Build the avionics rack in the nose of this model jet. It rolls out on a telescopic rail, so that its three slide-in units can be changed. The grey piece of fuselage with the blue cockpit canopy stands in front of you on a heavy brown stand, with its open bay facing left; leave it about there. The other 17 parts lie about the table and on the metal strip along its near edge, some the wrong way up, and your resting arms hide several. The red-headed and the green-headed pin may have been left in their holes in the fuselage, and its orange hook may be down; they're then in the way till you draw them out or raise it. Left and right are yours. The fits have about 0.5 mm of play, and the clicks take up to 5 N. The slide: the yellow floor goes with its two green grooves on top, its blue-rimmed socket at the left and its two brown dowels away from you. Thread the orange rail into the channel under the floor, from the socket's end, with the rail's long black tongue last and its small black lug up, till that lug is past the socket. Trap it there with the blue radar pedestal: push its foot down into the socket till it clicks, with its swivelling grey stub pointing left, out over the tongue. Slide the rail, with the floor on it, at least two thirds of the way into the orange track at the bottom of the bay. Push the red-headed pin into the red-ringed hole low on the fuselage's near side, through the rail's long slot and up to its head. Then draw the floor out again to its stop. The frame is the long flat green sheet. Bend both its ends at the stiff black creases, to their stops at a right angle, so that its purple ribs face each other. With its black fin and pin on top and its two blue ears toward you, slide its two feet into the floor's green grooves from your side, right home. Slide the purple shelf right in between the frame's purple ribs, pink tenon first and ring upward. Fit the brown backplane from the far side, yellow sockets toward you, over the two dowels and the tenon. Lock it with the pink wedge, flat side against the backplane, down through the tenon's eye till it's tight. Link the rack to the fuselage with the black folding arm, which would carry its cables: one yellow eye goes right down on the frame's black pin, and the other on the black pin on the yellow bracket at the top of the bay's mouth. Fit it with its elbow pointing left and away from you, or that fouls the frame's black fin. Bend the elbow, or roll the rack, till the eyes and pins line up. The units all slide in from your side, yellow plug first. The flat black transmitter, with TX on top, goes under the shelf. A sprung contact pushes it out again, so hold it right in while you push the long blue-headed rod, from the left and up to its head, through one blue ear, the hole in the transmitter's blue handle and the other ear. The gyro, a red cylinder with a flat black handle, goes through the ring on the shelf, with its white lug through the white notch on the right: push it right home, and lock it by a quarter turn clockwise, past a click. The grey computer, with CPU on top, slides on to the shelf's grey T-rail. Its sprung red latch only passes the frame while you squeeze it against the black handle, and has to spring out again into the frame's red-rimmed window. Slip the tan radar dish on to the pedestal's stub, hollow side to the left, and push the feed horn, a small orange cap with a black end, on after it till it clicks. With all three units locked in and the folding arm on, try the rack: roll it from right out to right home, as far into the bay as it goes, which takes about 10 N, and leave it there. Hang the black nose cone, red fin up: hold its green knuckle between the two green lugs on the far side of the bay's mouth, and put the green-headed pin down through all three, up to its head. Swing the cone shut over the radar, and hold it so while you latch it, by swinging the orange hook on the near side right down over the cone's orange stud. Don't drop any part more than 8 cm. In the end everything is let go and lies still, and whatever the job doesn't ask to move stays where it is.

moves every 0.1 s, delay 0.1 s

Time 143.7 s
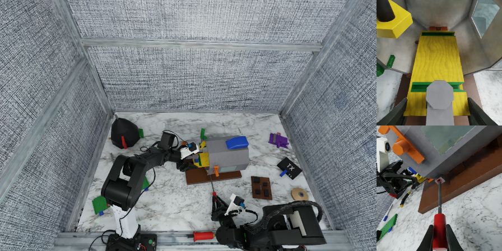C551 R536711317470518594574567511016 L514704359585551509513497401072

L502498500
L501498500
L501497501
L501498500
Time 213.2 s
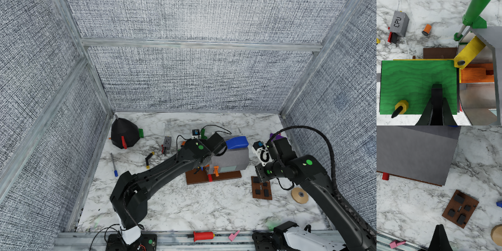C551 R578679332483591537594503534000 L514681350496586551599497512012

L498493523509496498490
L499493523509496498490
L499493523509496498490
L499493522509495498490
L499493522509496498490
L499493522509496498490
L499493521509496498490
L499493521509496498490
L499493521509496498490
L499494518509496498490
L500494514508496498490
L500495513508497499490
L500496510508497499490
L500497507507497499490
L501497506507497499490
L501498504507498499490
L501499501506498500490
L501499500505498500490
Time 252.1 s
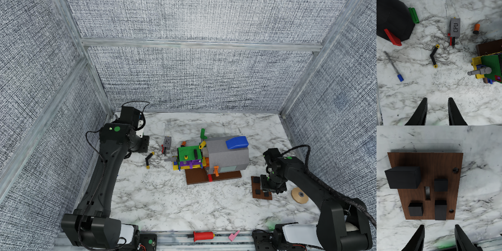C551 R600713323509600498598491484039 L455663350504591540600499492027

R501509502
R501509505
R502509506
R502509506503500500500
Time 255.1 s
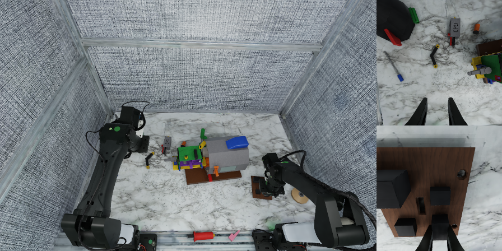C551 R601721323509600498598491484018 L455663350504591540600499492027

R500492502 L519494492501512493500
R500484501 L539487484502524486500
R498473499501501502490 L554481477502534480506
R496462497502502504490 L562476470503540477506
R484447482506507514490 L567474467504543475505
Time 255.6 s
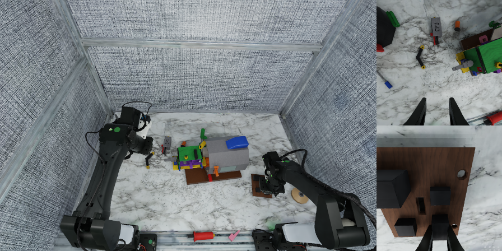C551 R601718325508600501598492483018 L464661348523590537595487473031

R473438467508512524490 L569472467504544473500
R463433455509515532490 L570475466503544471500
R457433452508516537490 L570479466502544470500
R448438452502515539490 L570489467499543470505
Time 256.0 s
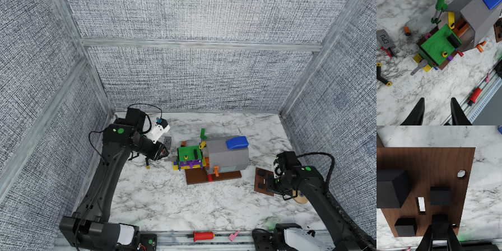C551 R594697319486597522594520472018 L485656339560578520567465434034

R440442454498513540490 L571496467496543470505
R431448458490509539490 L570503466493542469500
R425452462485506537490 L568506467492541469500
R420460468477503534490 L566508467492540468500
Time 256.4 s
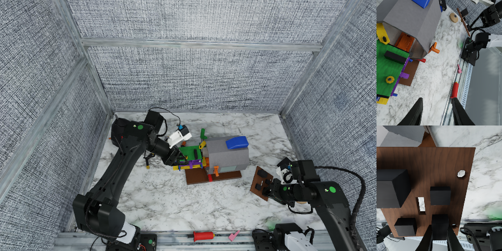C551 R579682310459587527581548466018 L503659333577563489529450419038

R419463474473502531490 L565507467492539467500
R419467483470501529490 L544498476494527474500
R417468489470499527490 L523487486497514480500
R416466491470497527490 L506478492499505486500
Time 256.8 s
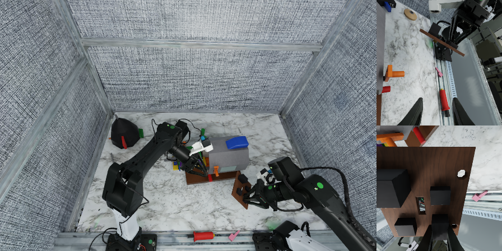C551 R556675302437578503568557454018 L522668326578543455487440421038

R414462491472495528490 L501476495500501489500
R439465493481496523490 L500480496499500492500
R464467494490498518490 L500482496498500494500
R484470495496499513490 L499485496498500495500
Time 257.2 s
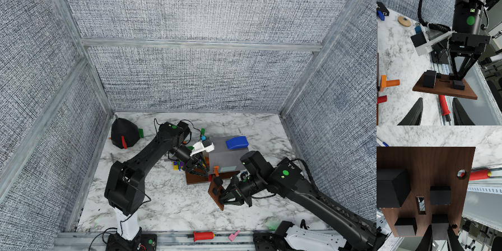C551 R534673301426564482561553441018 L523666325580538453481442421038

R491476494498498509490 L499488497499500497500
R495479494499497507490 L499493497
R496481493500497506490 L499496498
R497484494501498505490
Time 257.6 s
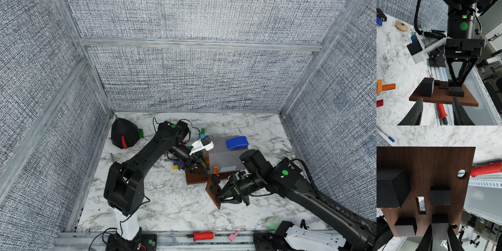C551 R531669301421559481556555439018 L523663324581534453479442422038

R499490495501498503490
R499496497 L500502501
L500502501
R500502499 L500502501
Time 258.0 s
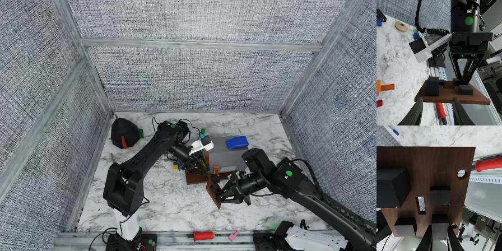C551 R531666300420556480555558440018 L523662324581534453479442422038

R500503499 L500502501
R500502500 L500502501
R500502500 L501502501
R501502501 L500502501
R501502501
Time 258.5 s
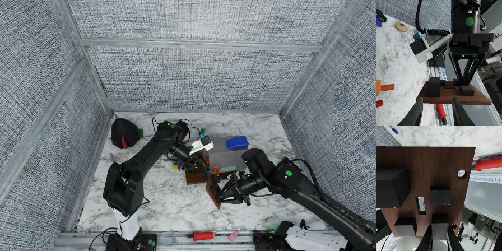C551 R531666300420556480555558440018 L523662324581534453479442422038

hold
hold
hold
hold
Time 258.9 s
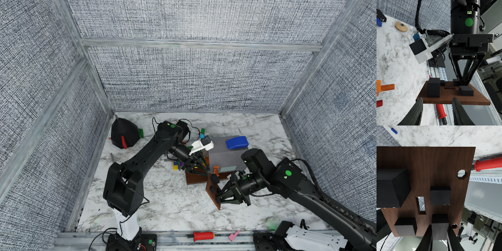C551 R531666299420556479556557440018 L523662324581534453479442422038

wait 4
L502503501501501500500
L504504502502502500500
L506505501502503501500
L507507500502503501500
L507510499500503502500
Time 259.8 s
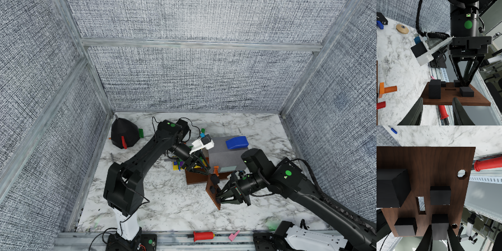C551 R531666299420556479556557440018 L523661325581535453478444420038

L508511496
L509510496
L509510495
L508511495
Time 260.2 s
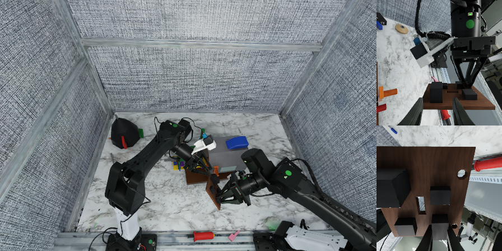C551 R531666299420556479556557440018 L525662325581535452477445420038

L507512494
L507511493
L506510493
L506508492
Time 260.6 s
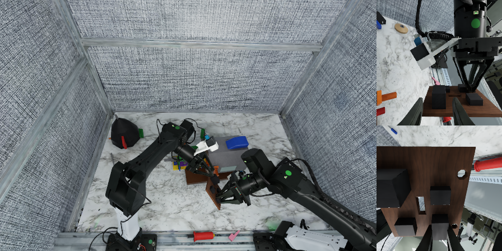C551 R531666299420557479556557440018 L528664324580535452477444420038

L506507492
L506505491
L506503491
L504502492
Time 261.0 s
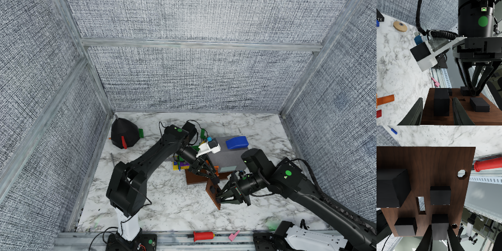C551 R531666300420557479556557440018 L530666324580535451477443421038

L502501493
L500502494501500500462
L499502493501500500462
R499498498 L499503495501500501482
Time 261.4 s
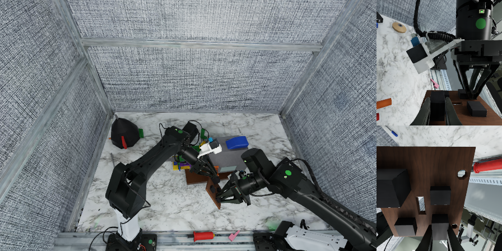C551 R531667300421558480556557440018 L530666323580535452477443421019

R499498498 L499503495501501501482
R499498499 L499503496501501501482
R499498499 L499503496
R499498499 L499503496
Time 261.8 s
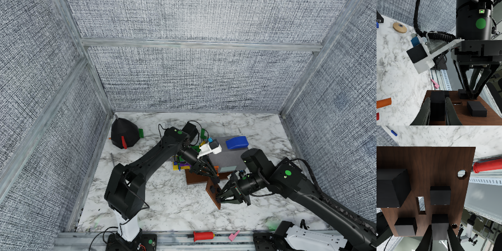C551 R531667300421558480556557440018 L530666323581535452477443421019

R499498499 L500503497
R500498500 L500503497
L500503498
L500503498
R499498499 L500502499
R499498499 L500502499
L501502499
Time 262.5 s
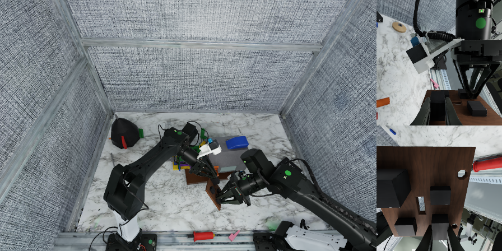C551 R531667299421557479557557440018 L530666322580535452477443421019

L501502500
hold
hold
R499499501
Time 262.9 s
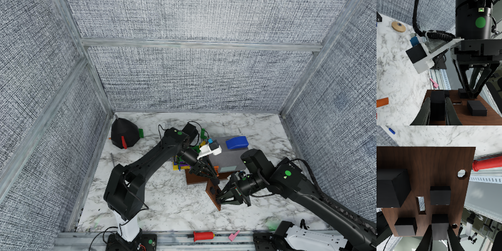C551 R531667299421557479557556440018 L530666322580535451477443421019

R499499501
R499500501
R500501500500500500490
L500502501
L500502501
R500501501500500500516 L500502501
R500501501500500500516 L500502501
R500501501500500500515 L500502501
R501503500 L499498503
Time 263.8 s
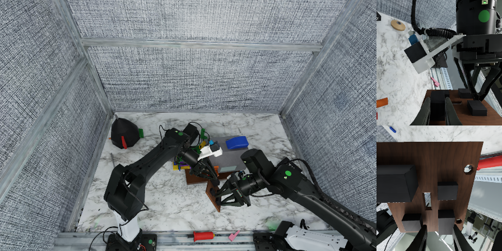C551 R531666299420556478556557440033 L530667321579537451476445420019

R501503500 L499498503
R501503500 L499498503
R501503500 L499498503
R509498503 L499498503
R517492505 L500498502
R524486506 L500498501
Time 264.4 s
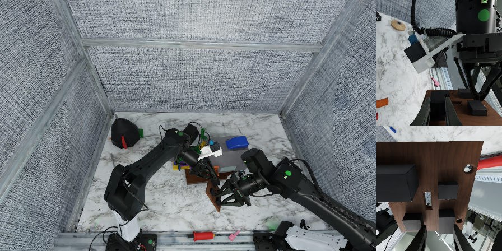C551 R532666300420556479555557439034 L530667321579538451477445420019

R527482504 L501497500
R521492495498496497500 L501496500497500499490
R514502489495496496500 L501496500497500499490
R508509487494496495500 L501496500497500499490
